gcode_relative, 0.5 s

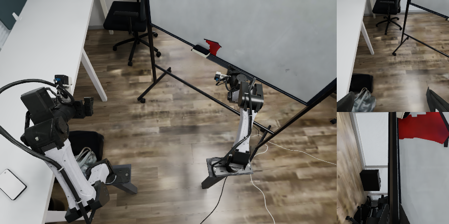R 613 -432 -2, 100 -1 -2, 2 -2 100, 9. L 207 329 330, 82 -6 -57, -7 -100 0, 91. Camera -183 23 896, 49 -3 -87, -7 -100 0

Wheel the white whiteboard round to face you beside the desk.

T1 G91 G1 X-7.9 Y7.3 Z0.0 A0.0 B0.0 C2.3 S0.0
T2 G91 G1 X0.0 Y0.0 Z0.0 A0.0 B0.0 C0.0 S91.8
